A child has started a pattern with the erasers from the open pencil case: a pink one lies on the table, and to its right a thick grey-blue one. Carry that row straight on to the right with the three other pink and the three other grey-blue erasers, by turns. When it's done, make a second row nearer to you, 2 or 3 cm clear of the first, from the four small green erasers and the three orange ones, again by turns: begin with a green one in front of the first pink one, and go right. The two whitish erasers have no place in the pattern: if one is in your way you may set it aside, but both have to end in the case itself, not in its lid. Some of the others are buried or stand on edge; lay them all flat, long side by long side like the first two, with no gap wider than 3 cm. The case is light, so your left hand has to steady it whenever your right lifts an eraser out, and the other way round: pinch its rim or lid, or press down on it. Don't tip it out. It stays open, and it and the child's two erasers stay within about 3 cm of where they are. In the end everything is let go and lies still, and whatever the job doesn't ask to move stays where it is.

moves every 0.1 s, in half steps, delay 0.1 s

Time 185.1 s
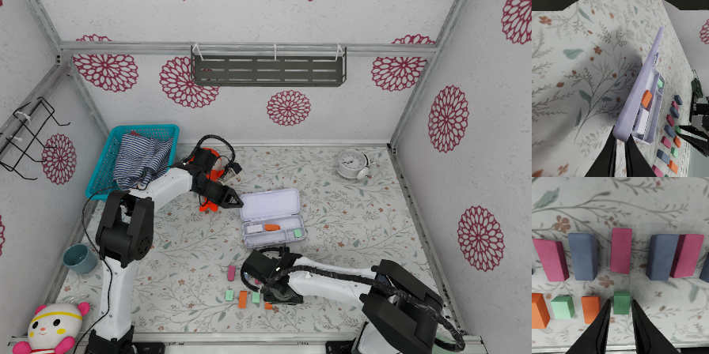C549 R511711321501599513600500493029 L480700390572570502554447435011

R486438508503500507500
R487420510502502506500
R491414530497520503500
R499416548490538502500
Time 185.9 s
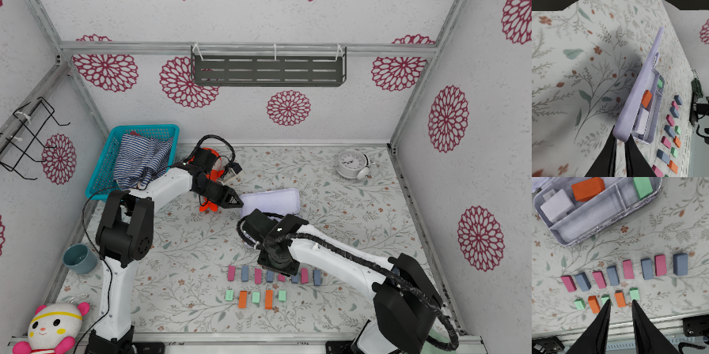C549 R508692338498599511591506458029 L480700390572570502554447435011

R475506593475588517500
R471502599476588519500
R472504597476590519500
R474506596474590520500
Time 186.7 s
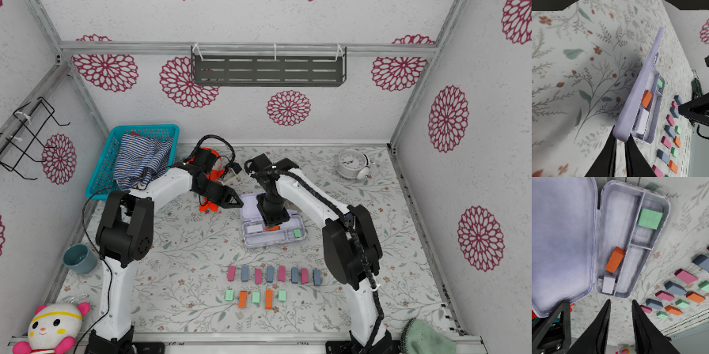C549 R501693372485599501527505404029 L480700390572570502554447435011

R495554524487534499500
R497552512492520497500
R497542508497510497500
R499536507498506496500
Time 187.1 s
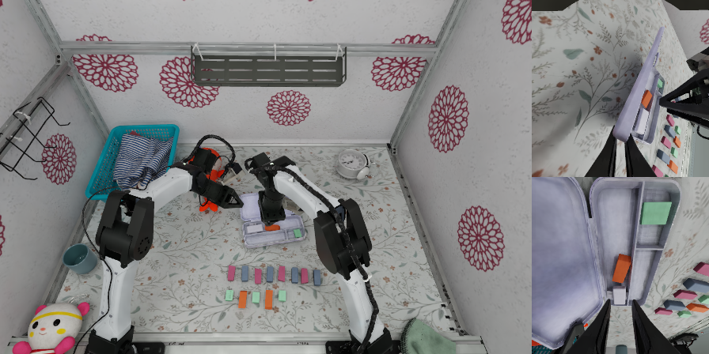C549 R500698374486599500514502401029 L480700390572570502554447435011

R501536502496502495500
R501534497496502495500
R502534495494502496500
R502532495494500496500
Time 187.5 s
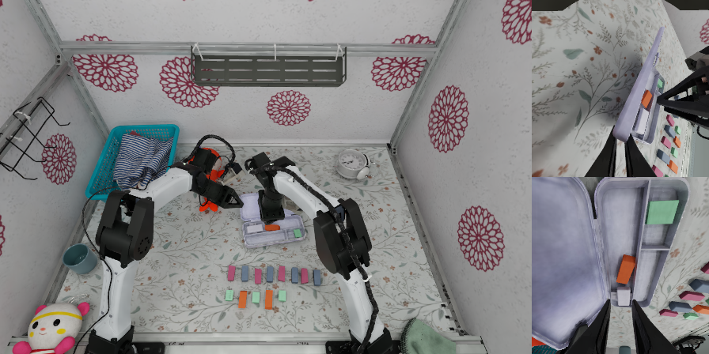C549 R500699375487599501513503401029 L480700390572570502554447435011

R502530495492500497500
R500528496493500499500
R500528496493500499500
R499528494493500499500
R499528494493500499500
R499528494493500499500
R499528494492500497500
R499528492492500497500
R499526494493500499500
R500520496
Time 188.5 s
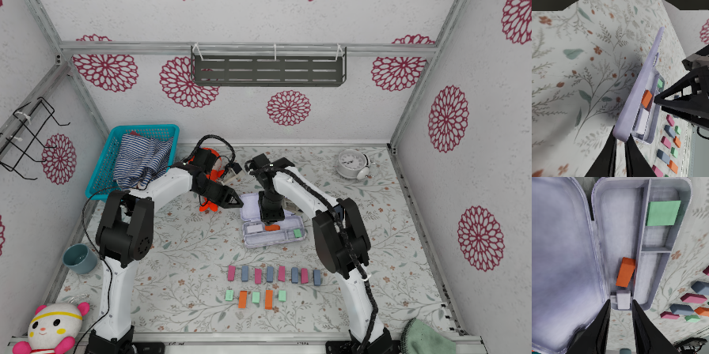C549 R501700375487599500512502401029 L480700390572570502554447435011

R500518496
R499518494
R499518494
R499518494
R499518494
R500518496
R500516496
R498514496
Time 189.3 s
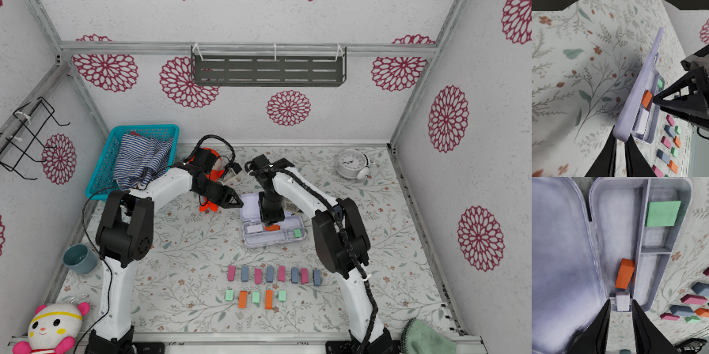C549 R501701375487599500512502401029 L480700390572570502554447435011

R498514496
R501514497
R501514497
R498524496497498497500
R498532494
R500542496
R501544497
R499540498
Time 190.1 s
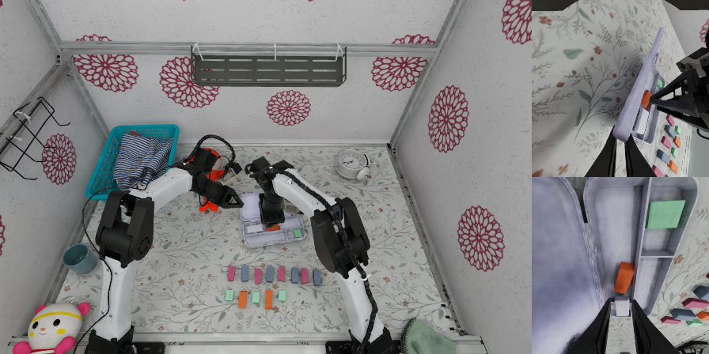C549 R501704375488599499512501401029 L480700390572570502554447435011

R498532501
R498528501
R498528501
R497530499
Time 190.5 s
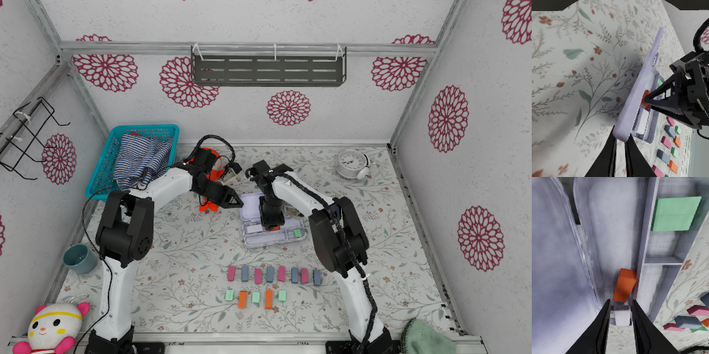C549 R501707375488599500512501401029 L480700390572570502554447435011

R499530498
R498526496
R498520496
R498516496
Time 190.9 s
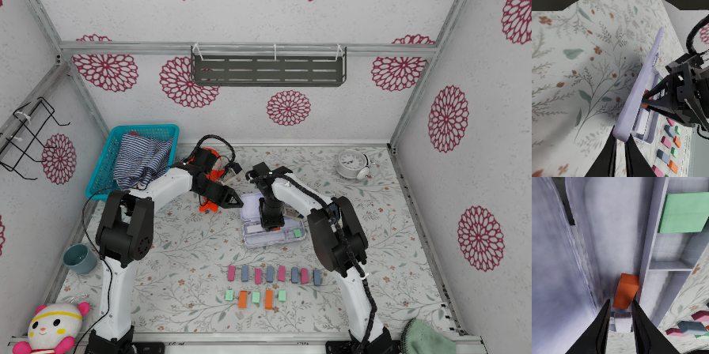C549 R501709375488599500512501401029 L480700390572570502554447435011

R498516496
R500516496
R500516496
R500516496
R500514496
R500514496
R500514496
R500514496
R500514496
R500512496
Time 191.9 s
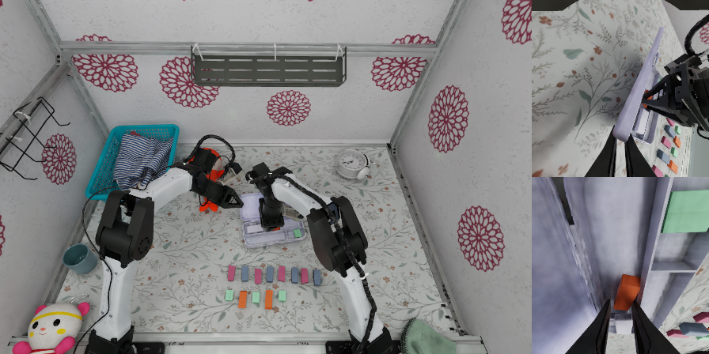C549 R501710375488599499512501401029 L480700390572570502554447435011

R500508496
R500504496
R500504496
R500504496
R500504496
R500504496
R500504496
R500504496
R500504496
R500504496
R500504496
R500504496
R500504496
R500504496499498498481
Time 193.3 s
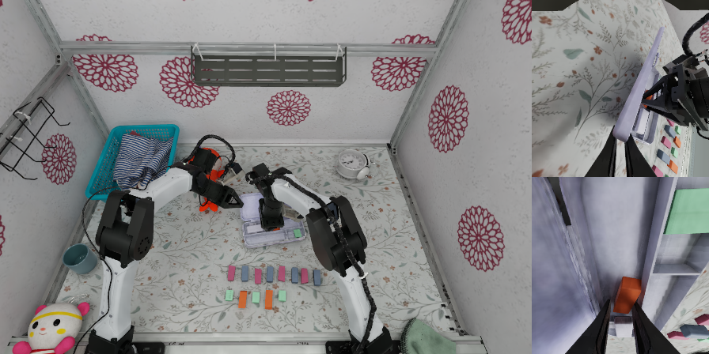C549 R501711375488599499512501401029 L480700390572570502554447435011

R501504497499498498481
R501504497500500500489
R501504497500500500491
R501504497498500501491
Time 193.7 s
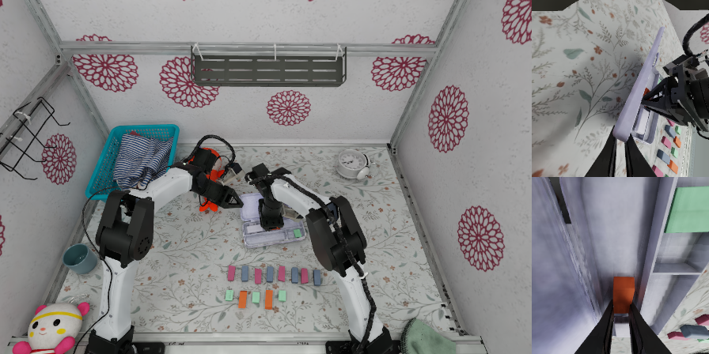C549 R501711375488599500513501401020 L480700390571570502554447435011

R503504497497500499491
R500486500500500500490
R498466505503500503490
R496446506
R496428506
R500408496505490502490
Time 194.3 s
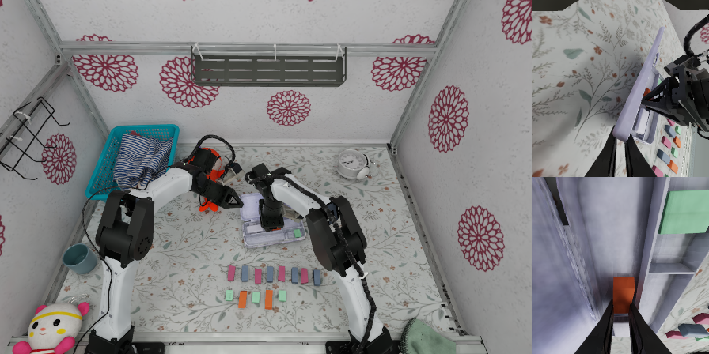C549 R501709375489599498513500401020 L480700390571570502554447435011

R507398480505484502490
R521404437503460501490
R528404408503440503490
R537422382506422504490
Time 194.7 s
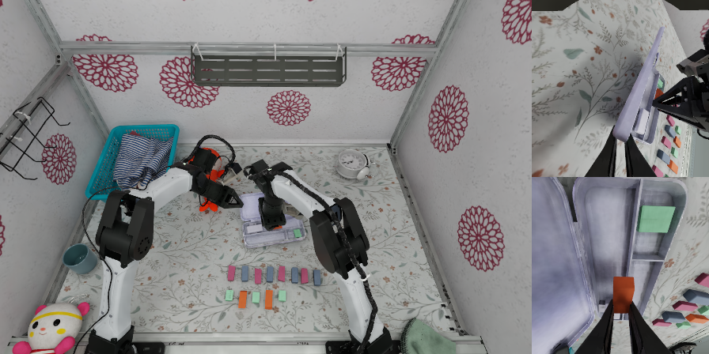C549 R503701368491599495526497403020 L480700390571570502554447435011

R538444375506414504490
R538462380507410506490
R532470391508408509490
R530472396509408511490
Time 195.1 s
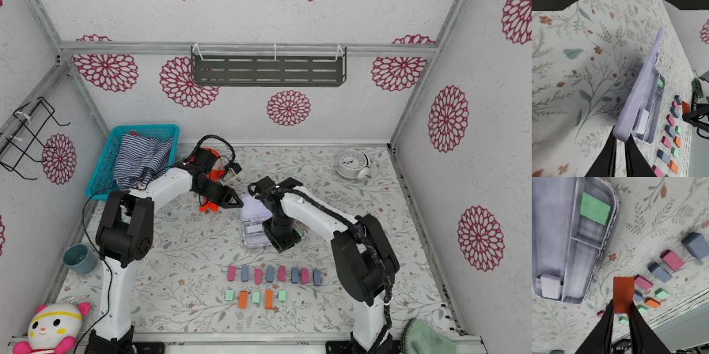C549 R511698345495599488563494422020 L480700390571570502554447435011

R530472396512408512490
R528476397512408512490
R527482399512408512490
R519504416512418512490
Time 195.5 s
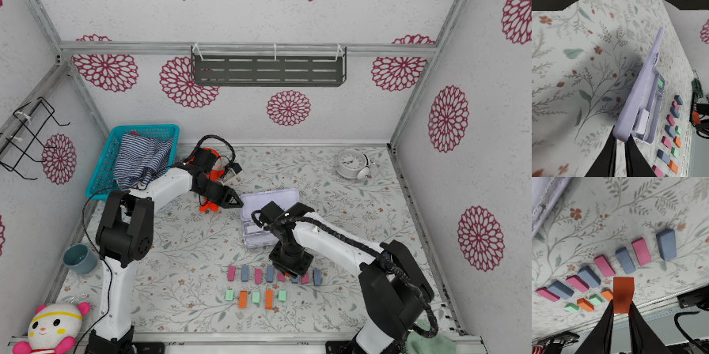C549 R516697325497599487591497458020 L480700390571570502554447435011

R514526431512428512490
R507540460511450511490
R498544486511466511490
R489538505511482511490
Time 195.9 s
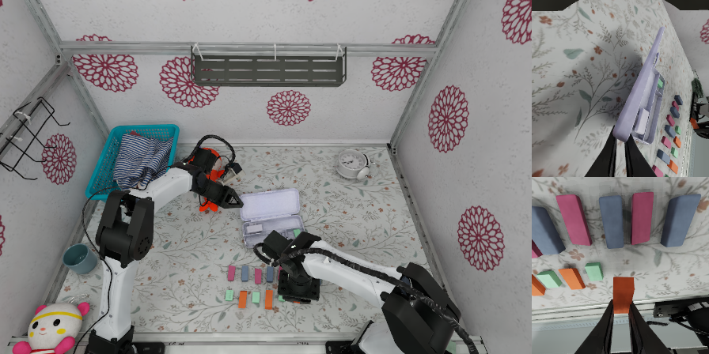C549 R521704314501599486599497486020 L480700390571570502554447435011

R485532511511488511490
R487526510508492508490
R488524507505494507490
R491516508504496505490
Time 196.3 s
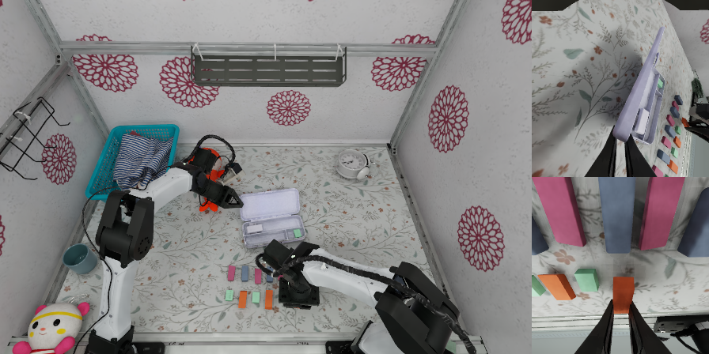C549 R520710313500599487600499490019 L480700390571570502554447435011

R492508506504496505490
R492500508504496505490
R494496507504498505490
R494496507
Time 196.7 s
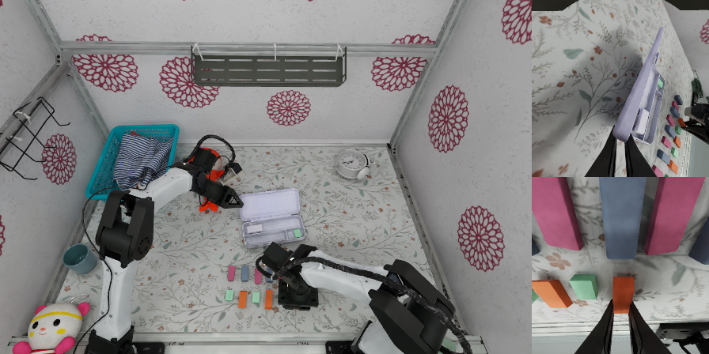C549 R520711313499599488600499491019 L480700390571570502554447435011

R496496506
R496494506
R496494506
R496494506
R496494506
R496494506
R496494506
R496494506
R495494504
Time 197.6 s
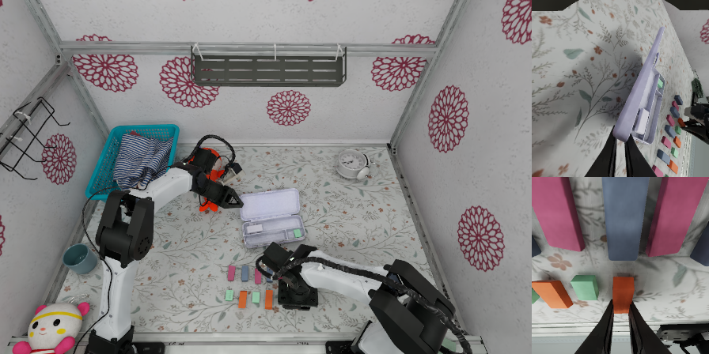C549 R520712313499599488600500492019 L480700390571570502554447435011

R495494504
R497494503
R497494503
R497494503
R496494502
R494494502
R496494502
R497494503
R497494503
R497494503
R496494502
R496496502
R496494502
R497494503501500502514
R497494503501500502512
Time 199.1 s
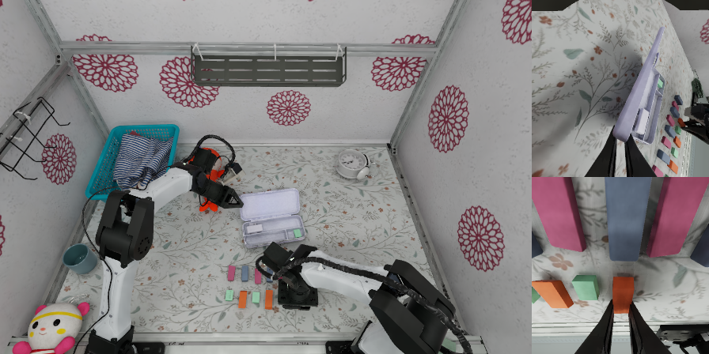C549 R520712313499599488600500492021 L480700390571570502554447435011

R497496503501500502509
R496494502
R496496502
R496494502
R492478506503500503500
R487462510505500507500
R486436513505500507500
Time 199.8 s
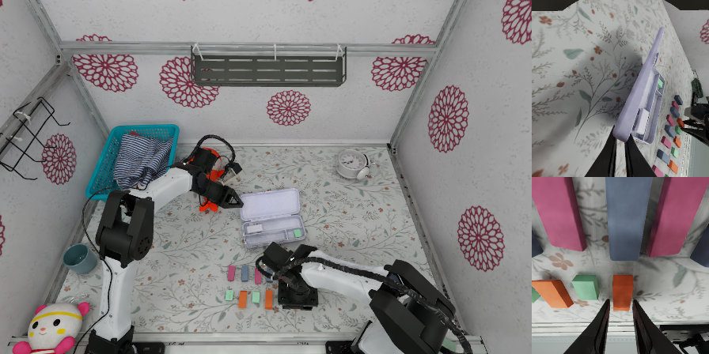C549 R520711313499599488600500492031 L480700390571570502554447435011

R486418513505500507500
R497408529503496503500
R512406543502496499500
R523430584504490498500
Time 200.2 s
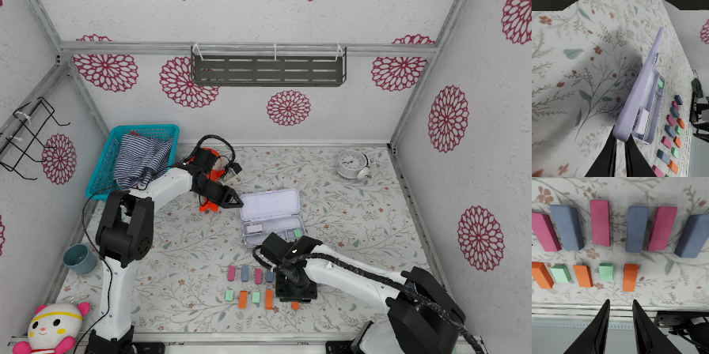C549 R517698318495600492600505493031 L480700390571570502554447435011

R527458615506484498500
R529486640510476498500
R524498653513472499500
R515496659519468505500
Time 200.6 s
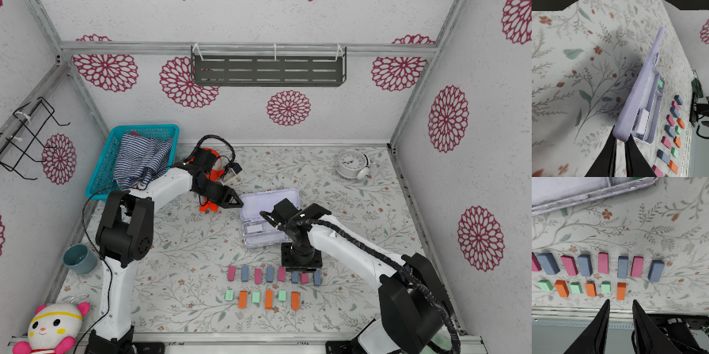C549 R522694338496600495600504498031 L480700390571570502554447435011

R509494668523468508500
R504504653523470508500
R503516636521474508500
R500532598517478504500
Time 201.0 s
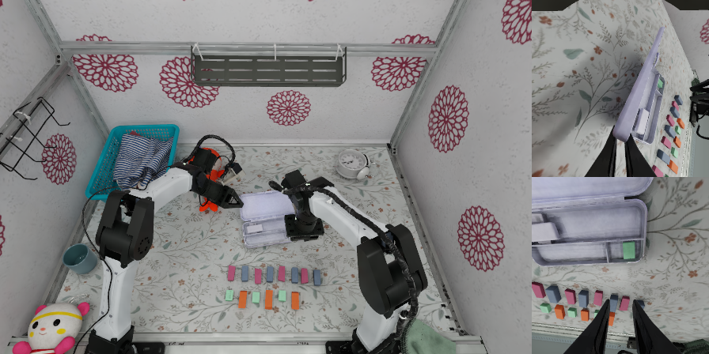C549 R525696361494600503599506510031 L480700390571570502554447435011

R500540572513482501500
R497536549513488499500
R496532536514492496500
R498526527511496495500
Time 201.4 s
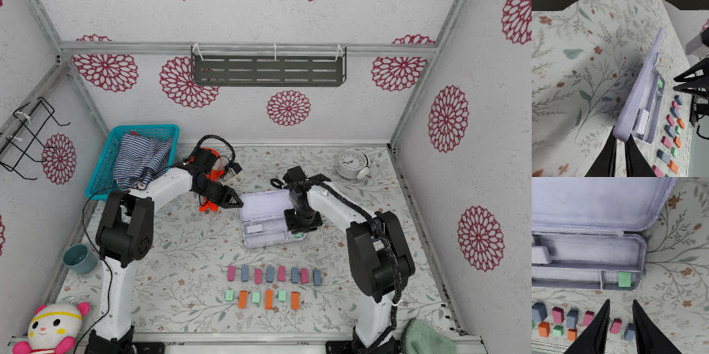C549 R525701368494600507598504518031 L480700390571570502554447435011

R500524515507498495500
R498520512
R499516509
R499512507
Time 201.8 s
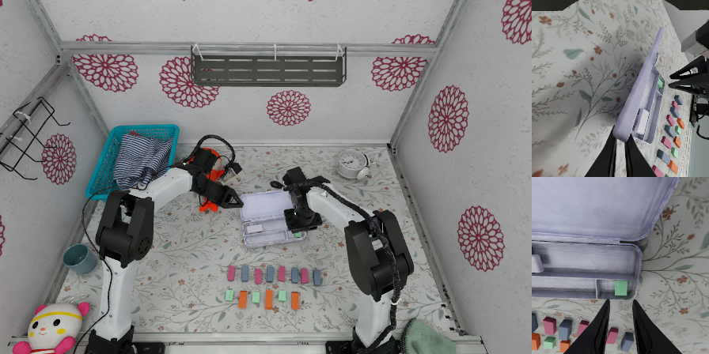C549 R526703369496599510598502518031 L480700390571570502554447435011

R498512505
R497512503
R497512503
R497512503
R497512503
R497512503
R499510503
R499506503
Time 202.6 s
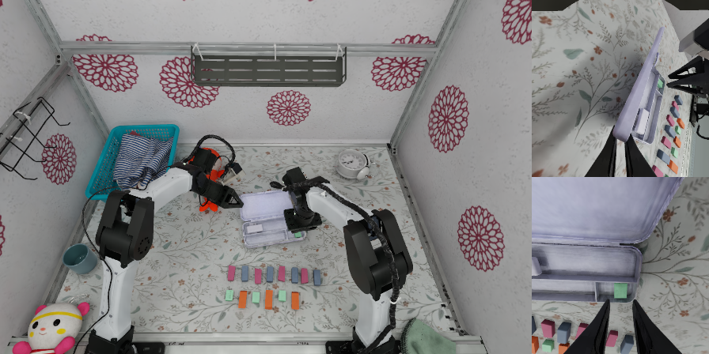C549 R526704370497599510598501518031 L480700390571570502554447435011

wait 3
R497508499
R497514499
R497520497
R495522498
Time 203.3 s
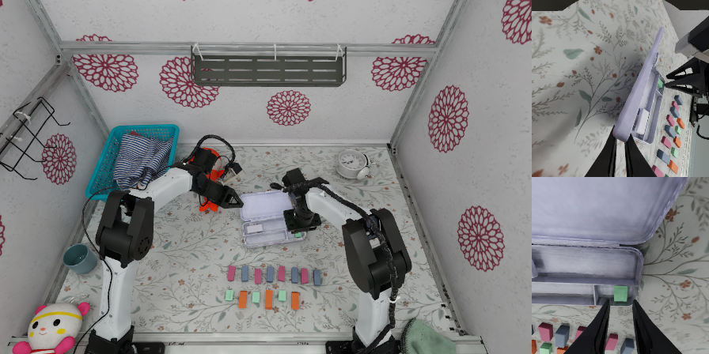C549 R526706370497599510598501518031 L480700390571570502554447435011

R494520501
R494514502
R497512503
R498514501
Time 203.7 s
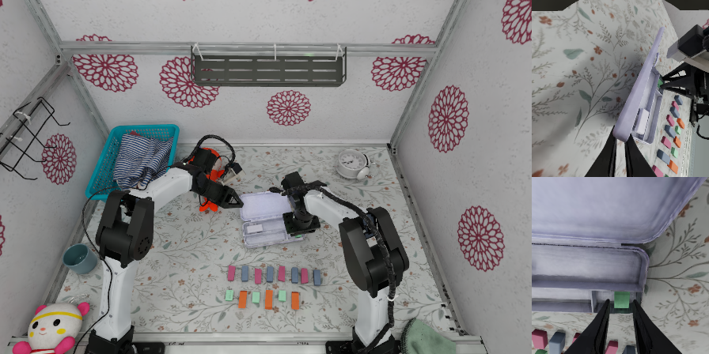C549 R525709370497599510598501519031 L480700390571570502554447435011

R498514501
R498512501
R496506502
hold
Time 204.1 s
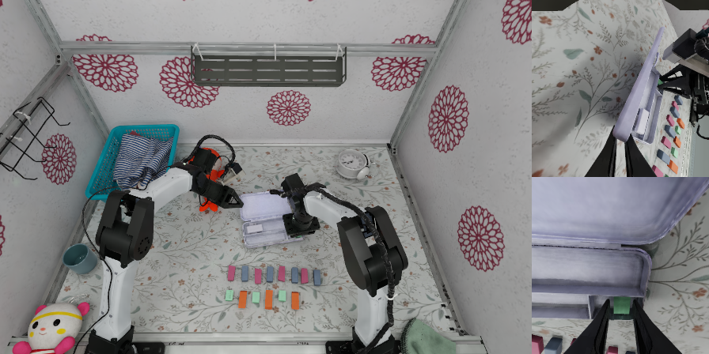C549 R525710370497599510598501519031 L480700390571570502554447435011

hold
hold
hold
R499500498500500500479
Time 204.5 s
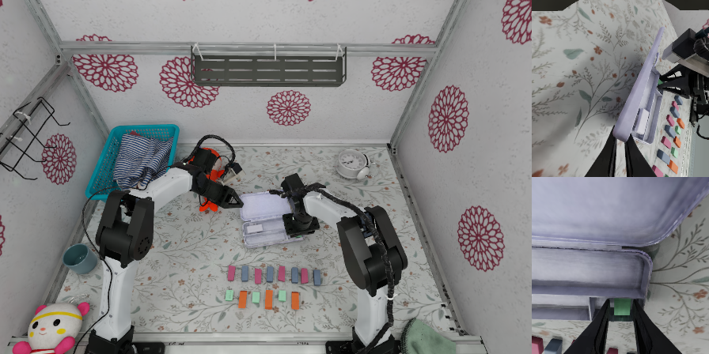C549 R525710370497599510598501519031 L480700390571570502554447435011

R500500500500500500479
R500500500501500502488
R500498500501500502493
R500498500500500500494
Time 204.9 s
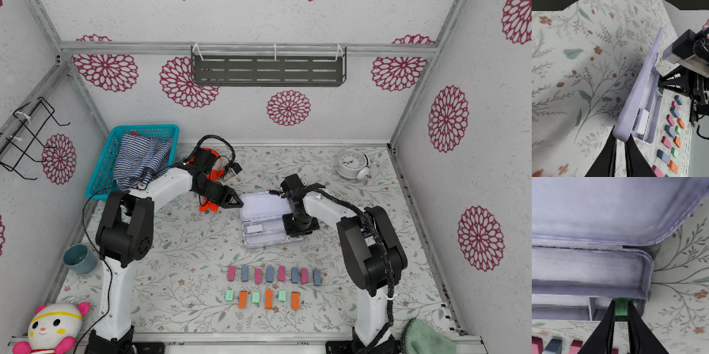C549 R525711370497599510598501519017 L480700390572570502554447435011

R500498500500500500494
R498480505503500503490
R495462509506500504490
R495444509506500504504
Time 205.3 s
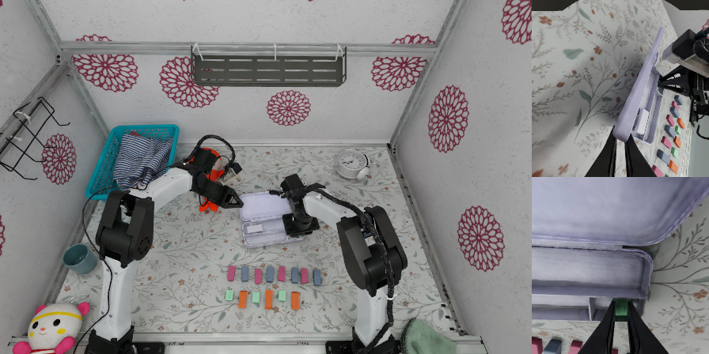C549 R525711370497599510598501519016 L480700390572570502554447435011

R495424509506500504500
R496402491504504505490
R500388474506506504490
R505400424502512504490
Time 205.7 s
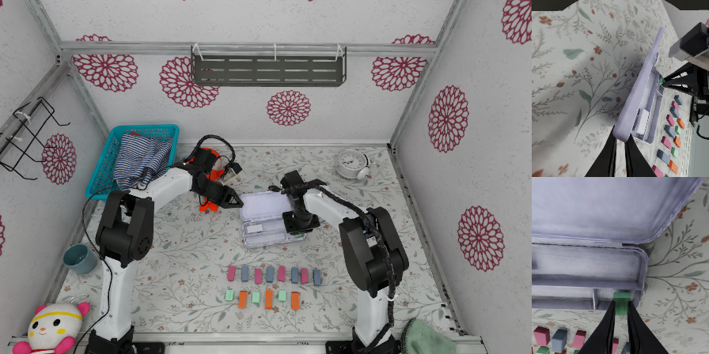C549 R525704368497599510598501518016 L480700390572570502554447435011

R507420384500518504504
R511452347497524503500
R517476332494530502490
R515488337495534504490
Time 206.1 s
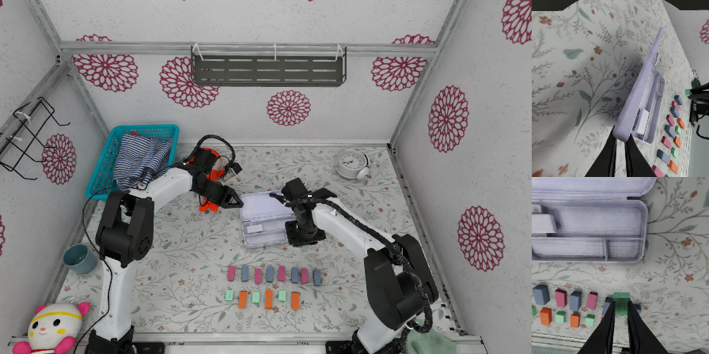C549 R526696347496600509599503512016 L480700390572570502554447435011

R513492347498536505490
R508512375501534506504
R503530399501532508500
R503546440501528506490
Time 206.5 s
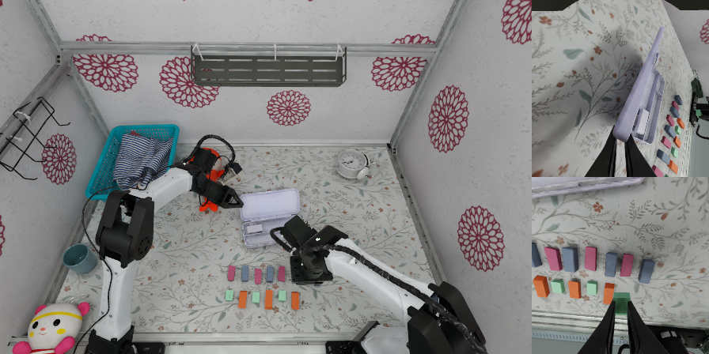C549 R527698323496600507600504501017 L480700390572570502554447435011

R498550470502522506490
R497542499508516503504
R498536510510510502500
R499528513511506500490
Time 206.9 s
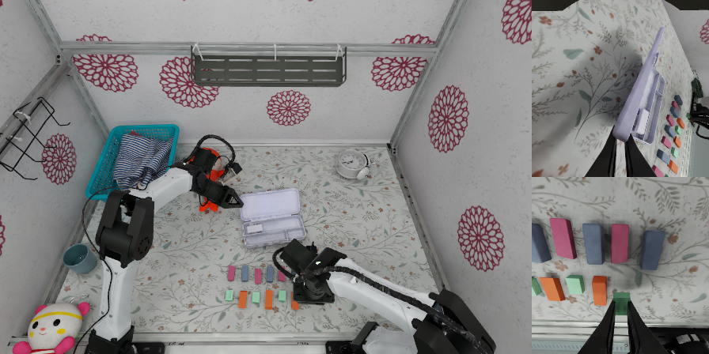C549 R529707318497600507600504493016 L480700390572570502554447435011

R504526514509504496490
R503516512507502497504
R504510509506502498500
R501502508506502498490
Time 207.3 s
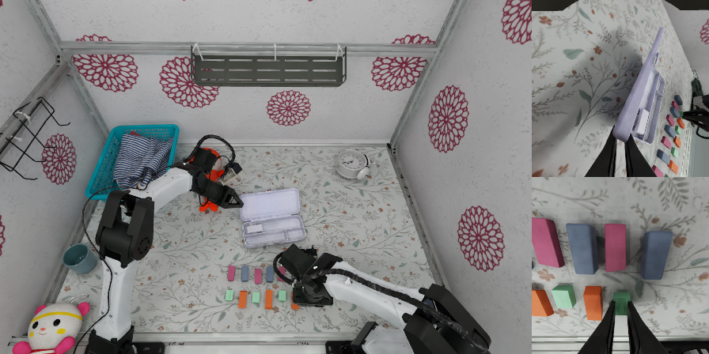C549 R529711319499600509600502493016 L480700390572570502554447435011

R502500506
R502498506504502498504
R502498504
R503498503
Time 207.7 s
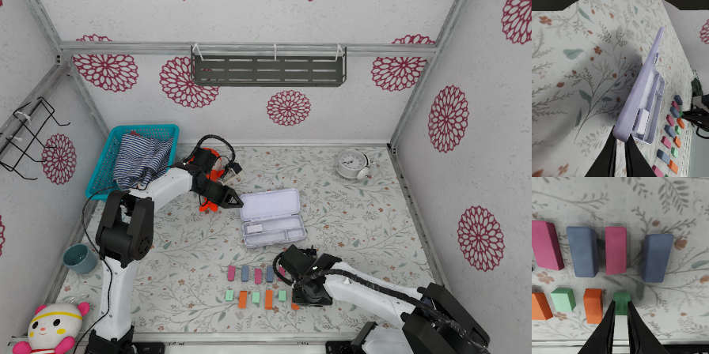C549 R529711319499600510600502493017 L480700390572570502554447435011

R503498503502502499490
R503498503
R503498503
R503498503
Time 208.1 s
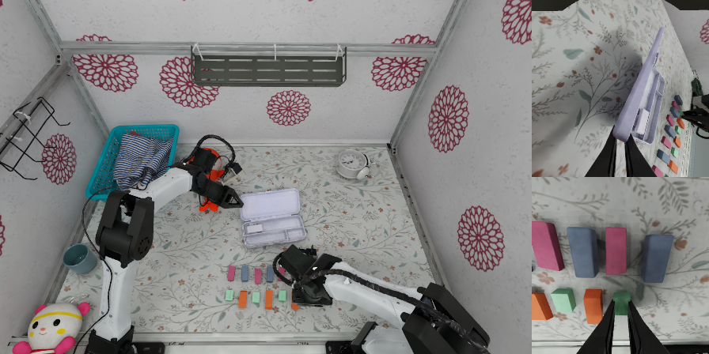C549 R529711319499599510600502493017 L480700390572570502554447435011

R503498503
R503498501
hold
R503498501500502500514 L498500501500500500532
R503498501500502500513 L500500500500500500532
R502498499500500500510 L498500501501500502519
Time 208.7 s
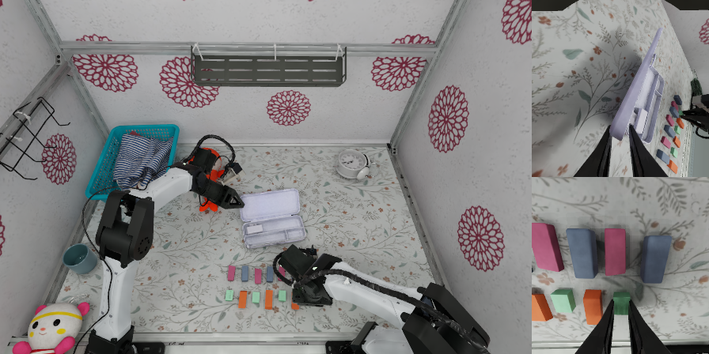C549 R529711319499599510600501492029 L480699390572569502553446435041

L497502503
L497502503
L497502503
R495484504503500503500 L493500503
R491470508504500505500 L490496502
R491454508504500505500 L479486502
R489440511506500504500 L468476503
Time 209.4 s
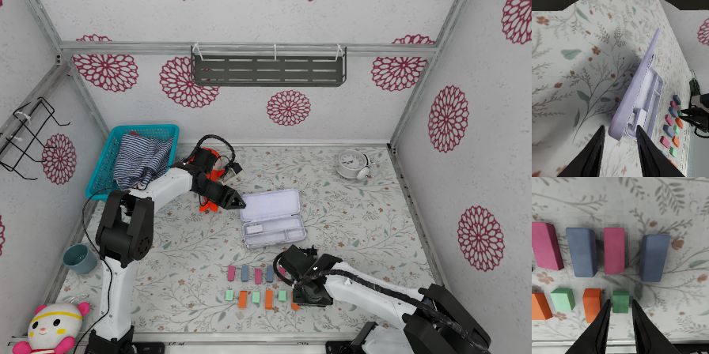C549 R529710319499599510600501492029 L480699390572569501553446435041

R492428508503500503500 L456462499
R499424503 L448448496
R506426499497500499500 L450442489
R508430499497500497500 L454438485
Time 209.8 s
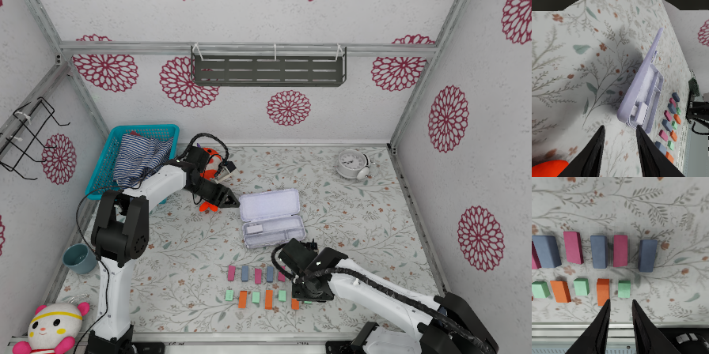C549 R528700320498599512600503492029 L473696390572570502555445437041

R508444499 L470450485
R506456499 L479466487
R504464500 L487478490
R502464504 L488482492
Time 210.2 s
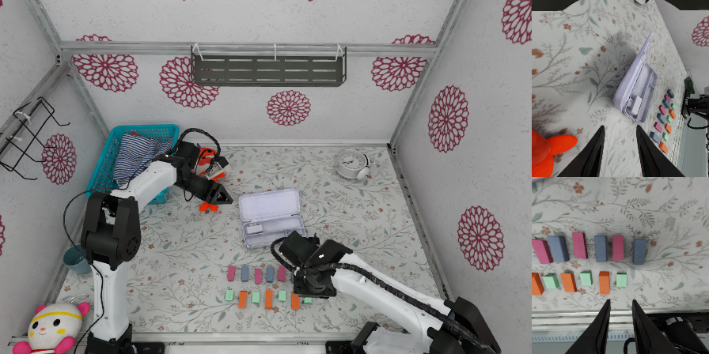C549 R529695320500600510600500491029 L470691389572570502554446436041

R498466505 L490482496
R496468506 L490482498
R496470506 L493480499
R496472506 L493480499
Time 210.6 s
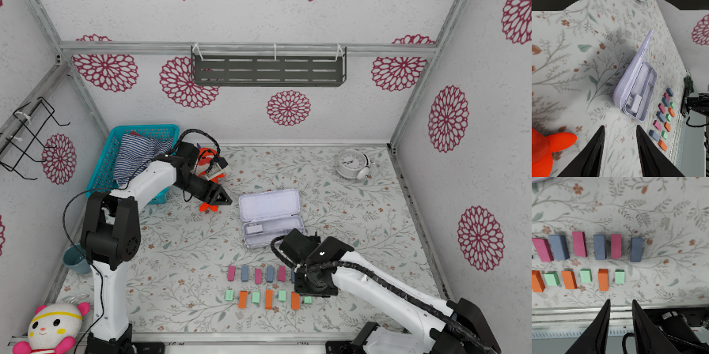C549 R530693319501600509600500492029 L469691389572570501554445436041

R494476507 L493480499
R494478507 L493480499
R495478509 L493480499
R493478509504498505500 L493480499
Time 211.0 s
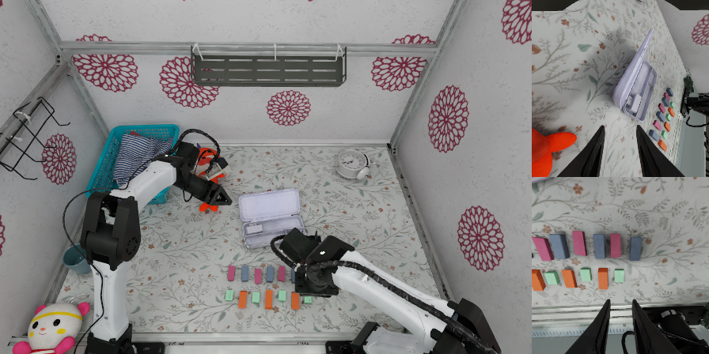C549 R530692319501600509600499492029 L469691388572570501554445436041

R493478509504498505500 L493480499
R493480509504498505500 L494482501
R493480509504500505500 L496490502
R493480509504500505500
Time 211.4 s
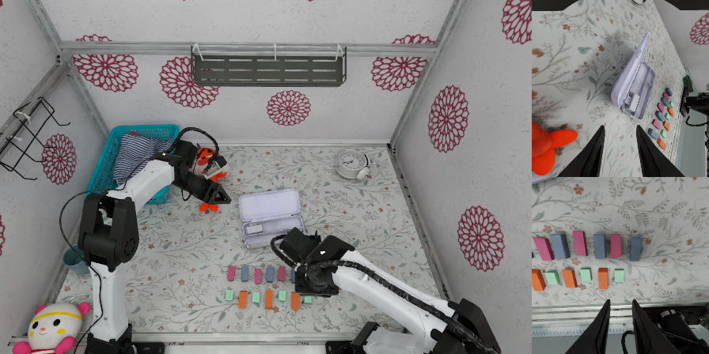C549 R530692319501600509600499492029 L469688388572570502554447435041

R492480508504500505500 L498504501
R494480507 L498504501
R495480509504500505500 L498504501
R493480509504500505500 L498504501
R493480509504500505500 L498504501
R493480509504500505500 L498504501
R493480509504500505500 L498504501
R493480509504500505500 L498504501
R493480509504500505500 L498504501
R494484507 L498504501
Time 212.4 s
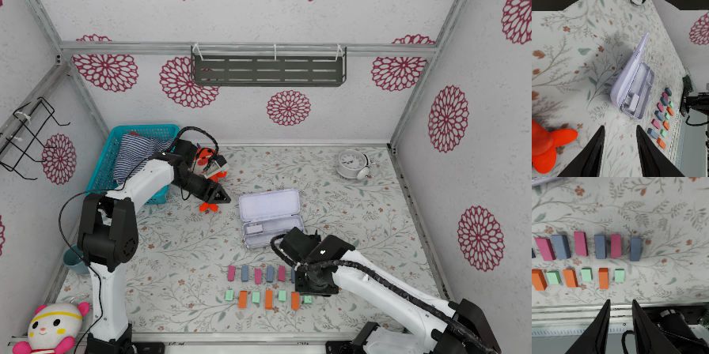C549 R529691320500600510600500492029 L469688388572570502554447435041

R499490503 L498504501
L498504501
hold
hold
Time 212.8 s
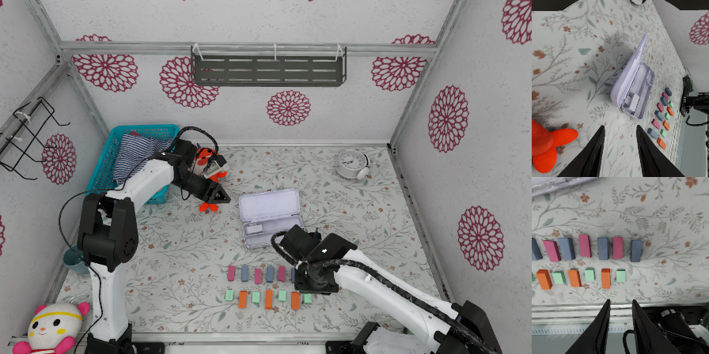C549 R529690320500599510600501492029 L468688388572570502554447435041

hold
hold
hold
hold
